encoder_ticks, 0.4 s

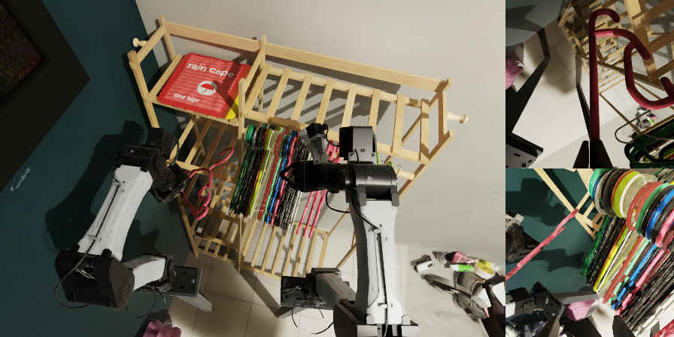R joints 4 65 85 -77 -38 -2, 223 -109 337, 38 65 -66, 42 -76 -50, 44. L joints -2 70 65 -74 6 -52, 226 203 183, 20 -10 -98, 73 -65 21, 7. Camera -121 -35 921, 51 3 -86, 8 -100 1
2093,2787,3011,1171,1616,2020,44,2021,2840,2786,1210,2112,1456,7

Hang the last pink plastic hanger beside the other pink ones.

2259,2845,3101,1110,1584,2148,44,1969,2795,2801,1053,2150,1470,0
